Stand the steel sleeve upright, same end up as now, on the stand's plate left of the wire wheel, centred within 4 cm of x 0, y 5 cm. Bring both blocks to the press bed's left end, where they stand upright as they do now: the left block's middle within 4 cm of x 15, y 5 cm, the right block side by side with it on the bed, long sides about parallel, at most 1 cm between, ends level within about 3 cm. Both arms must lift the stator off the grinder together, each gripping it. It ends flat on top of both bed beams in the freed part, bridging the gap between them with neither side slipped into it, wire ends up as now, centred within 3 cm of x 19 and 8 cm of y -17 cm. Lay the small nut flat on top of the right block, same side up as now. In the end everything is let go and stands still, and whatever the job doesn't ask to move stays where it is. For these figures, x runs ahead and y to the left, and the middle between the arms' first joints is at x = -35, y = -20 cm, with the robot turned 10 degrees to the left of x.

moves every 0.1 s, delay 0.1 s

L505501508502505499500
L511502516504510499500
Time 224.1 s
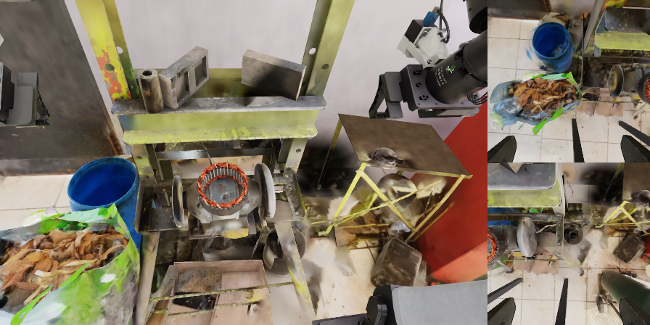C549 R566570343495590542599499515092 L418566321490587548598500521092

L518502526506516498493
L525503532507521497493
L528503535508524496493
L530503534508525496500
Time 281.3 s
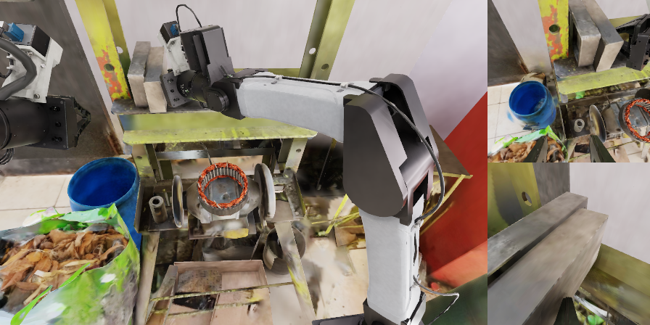C549 R456587387439542567574499567000 L433572335506557582600498495038

R450523458494477502500
R450523458494477502500
R450523458494477502500
R450523458494477502500
R450523458494477502500
R450523458494477502500
R462518467495482502500
R474513476496487501500
R484509484498491501500
R485509485498492501500
R498502488499495500500
R511496491500499500500
R512495492
R519493487
R525497481
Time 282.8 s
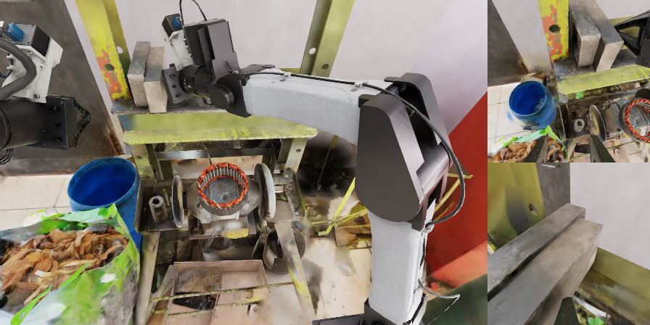C549 R458582384438539568574500567000 L433572335506557582600498495038

R522505485497499497500
R525505485497500497514 L513504499500501500500
R529509483496501497506 L526507498499503500500
R530513483495501496500 L528510497
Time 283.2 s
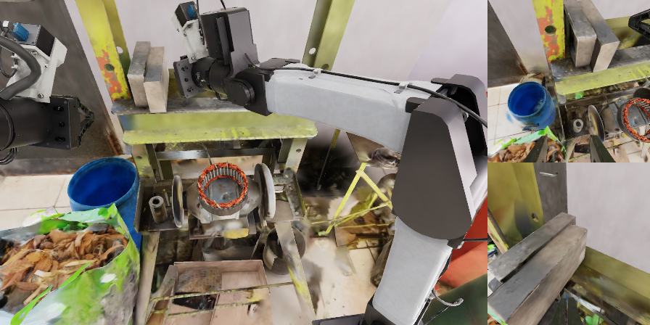C549 R465576381439538569575500566003 L434572335507557582600498494038

R532512486495503496500 L528515495499500500500
R534513486494504496506 L530521494498499500500
R537517486493505496506 L533525493496499500500
R529518491495505497500 L520522494496497500500
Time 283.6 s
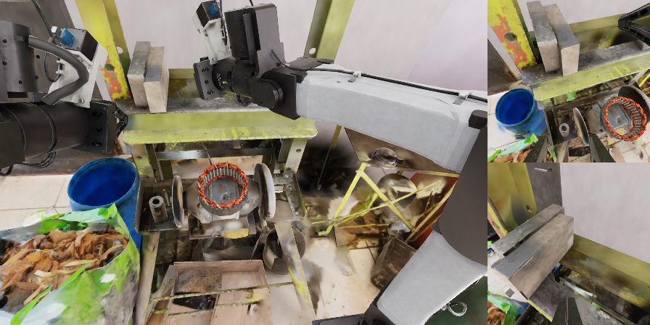C549 R475573375442541570577500564004 L447572336514555582599499485038

R530518492495506497505 L519521495497497500500
R533521491493507496505 L524522495497498500500
R540521489493508495500 L532524494497499500500
R530517493495506497500 L520523495497497501500
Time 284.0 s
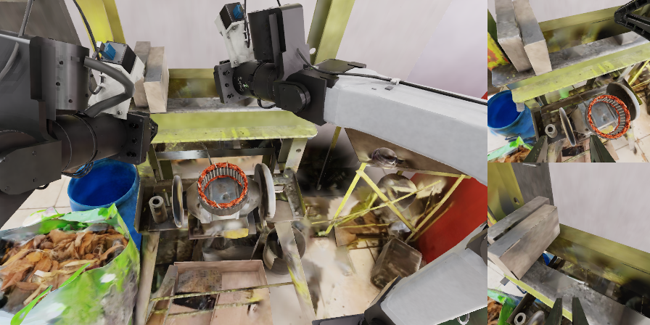C549 R488573372448544573581500558010 L461576334519555581598498479038

R530517492495506497505 L519525497496497501500
R533521491493507496505 L523527498496497502500
R539523489492508495500 L532530497495499502500
R529519493494506497500 L520527497495498502500
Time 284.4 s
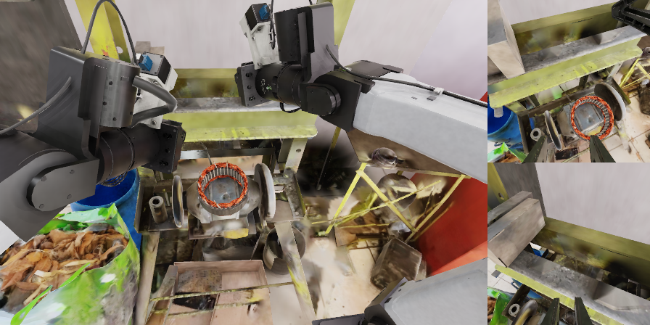C549 R499572368454546576586500552015 L473578334523555580597498474038

R529518493494506497506 L519527498496497502500
R532522491493507496506 L523526498497498502500
R538523490492508496500 L531530497497499503500
R529519493494506497500 L520528497496498503500
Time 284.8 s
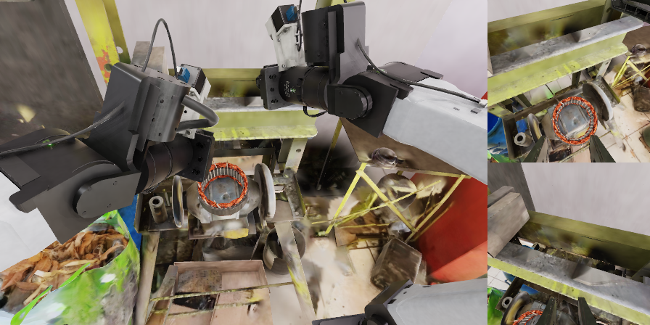C549 R510571365461549578589500545020 L484581333526555579596497471038

R528519493494506497505 L518530497497496503500
R531522491492506496505 L521530498498494503500
R538522489492508496500 L528535498497495503500
R527519493494506497500 L516532499497494504500
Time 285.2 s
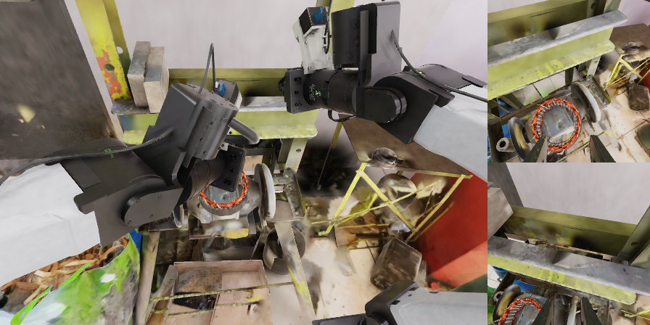C549 R521570362468552579593500538025 L496586333528556578595497468038

R526519493494505497505 L514531500498491503500
R530522492492506496505 L517530501500489502500
R536523490491507496500 L523536501499488502500
R525519493493504497500 L513529501500489502500
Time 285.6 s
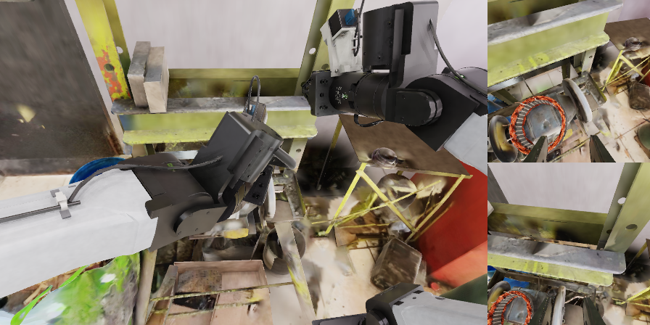C549 R531569360475553581595499530029 L504593333525557578596498471038

R520519494493502497500 L511524504501486501500
R519522495492502497500 L515522506503484500500
R522520494493502497500 L521529506503482500500
R514518495494500497500 L512523505503485500500
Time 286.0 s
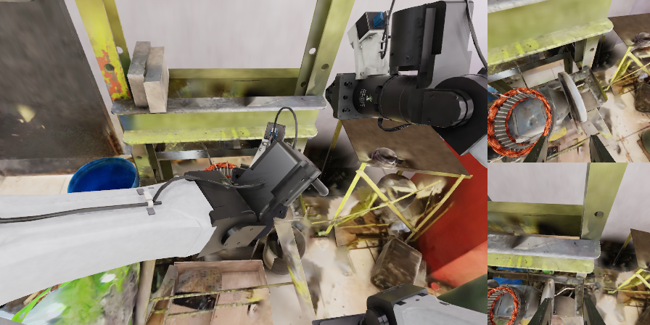C549 R542569357483556581598499521029 L512603332517559579598500479038

R504519497494497498500 L511520506504484499500
R496521500494496498500 L514519507505483498500
R495522501494496498500 L521526506505482499500
R495522502494496498500 L511524503504484500500
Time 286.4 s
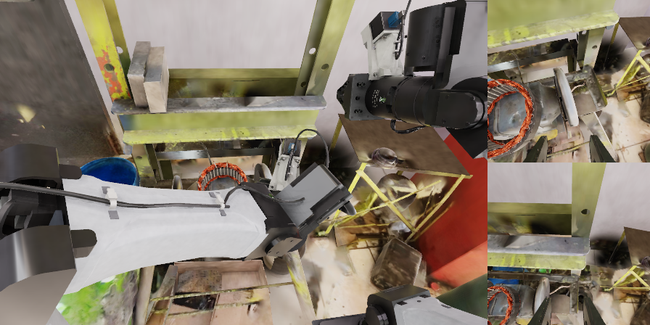C549 R547568356486556582598498518029 L520611333508558581600500490038

R495522502494496498500 L510523504504484500500
R495522501494496498500 L513522505505483499500
R495522501494496498500 L520528506506482499500
R495522501494496498500 L511524503505485500500
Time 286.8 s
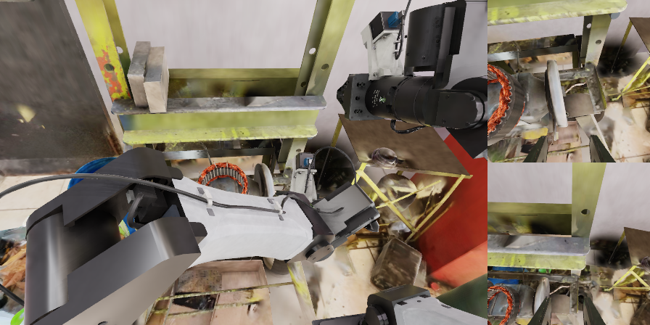C549 R547568356486556582598498518029 L527620334497557582600501503038

R495521501494496499500 L511524503506485499505
R495522501494496499500 L514522505506484499505
R496519502495496499500 L520528505507483498500
R497517502495497499500 L513525503506486498500
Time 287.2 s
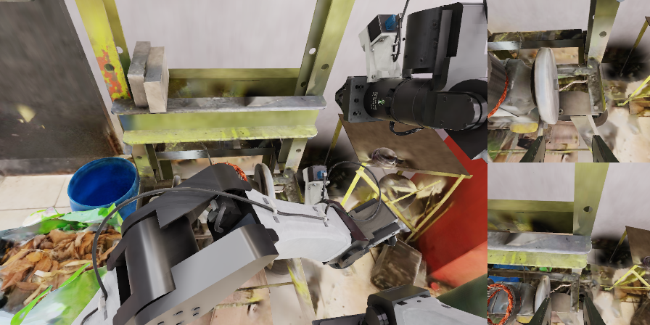C549 R546570355485557581598498519029 L536630335484556581598503517042

R497516502495497499500 L508528503507488498506
R496515502496498499500 L507529504508489499506
R497515502496498499500 L508537505509489501500
R497516502496498499500 L503532502507491502500
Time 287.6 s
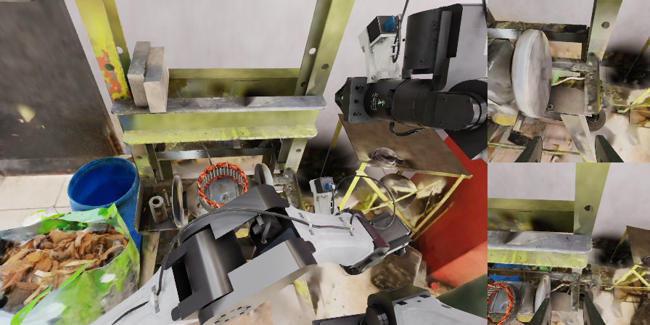C549 R546570355485557581598498520029 L542639336477554581596500528048

R497516502496498499500 L497534502508494502510
R497515502496498499500 L494533503509496501510
R497514502496498499500 L492539504510497503500
R497514503496498499500 L489534502508498506500
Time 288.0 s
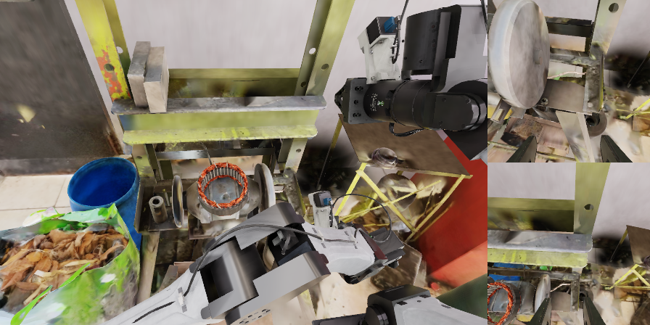C549 R546570355485557580598498520029 L543651336473551582594497533057

R497514503496498499500 L487537501507498507509
R497514502496498499500 L489536502508499506509
R497514502496498499500 L489542502509499506505
R497514503496498499500 L488534501508499507500
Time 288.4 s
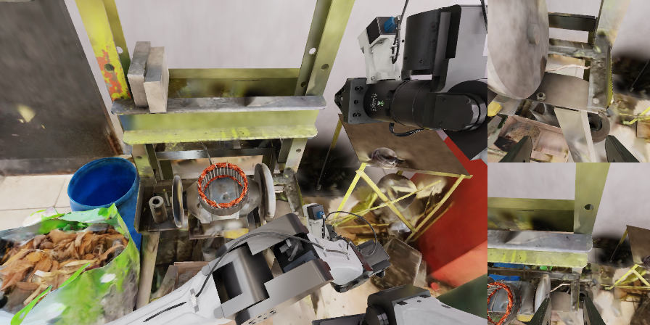C549 R546570355485557580598498520029 L542663337471546584594497534065

R497514503496498499500 L484529505507499507510
R497514502496498499500 L485522510507499506510
R497514502496498499500 L481520512507498507505
R497514503496498499500 L477522509505498510500
